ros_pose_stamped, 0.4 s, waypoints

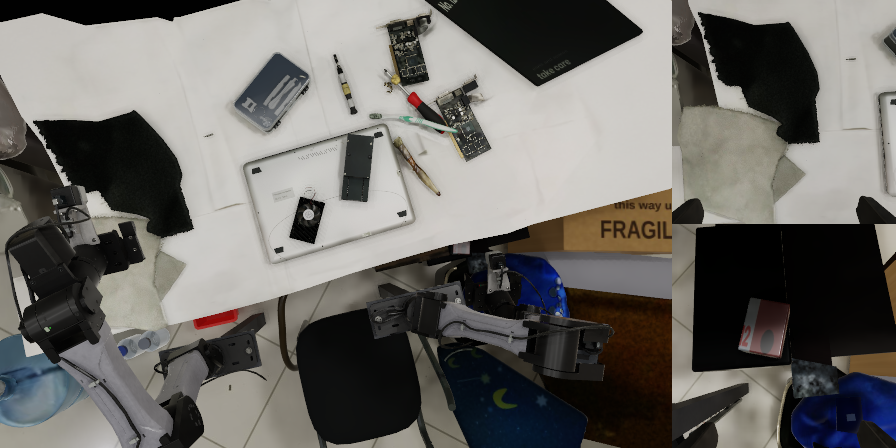R 30 -424 198, 59 -4 -81, -8 -100 -1, 84. L 274 281 633, 49 2 -87, 1 -100 -2, 92. Camera 144 -79 1554, 6 -2 -100, -23 -97 0
right_pose: {position: {x: 0.0296, y: -0.4243, z: 0.1978}, orientation: {x: 0.949, y: -0.040, z: 0.312, w: 0.008}}
right_gripper: {position: 0.0835}
left_pose: {position: {x: 0.2738, y: 0.2810, z: 0.6335}, orientation: {x: -0.968, y: 0.000, z: -0.252, w: 0.012}}
left_gripper: {position: 0.0920}

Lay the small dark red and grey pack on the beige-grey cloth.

right_pose: {position: {x: 0.0475, y: -0.4092, z: 0.1631}, orientation: {x: 0.936, y: -0.048, z: 0.348, w: 0.014}}
right_gripper: {position: 0.0828}
